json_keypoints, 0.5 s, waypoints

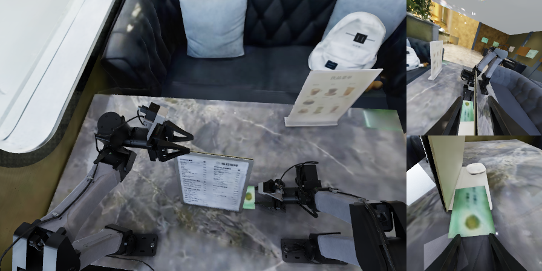R 173 -145 13, 8 86 -51, 99 -10 -2, 49. L 245 81 315, -12 -99 0, -94 11 33, 46. Camera 5 -5 847, 44 7 -89, 3 -100 -6
{"right": {"points": [163.9, -248.2, 73.8, 138.7, -141.8, 13.3, 207.7, -148.8, 12.0]}, "left": {"points": [258.5, 200.2, 315.4, 213.8, 84.6, 326.2, 275.6, 77.5, 304.7]}}

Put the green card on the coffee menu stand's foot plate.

{"right": {"points": [164.4, -216.1, 65.8, 142.1, -106.9, 9.7, 210.0, -115.5, 7.6]}, "left": {"points": [258.4, 200.8, 315.8, 213.6, 85.2, 326.3, 275.1, 78.0, 305.3]}}
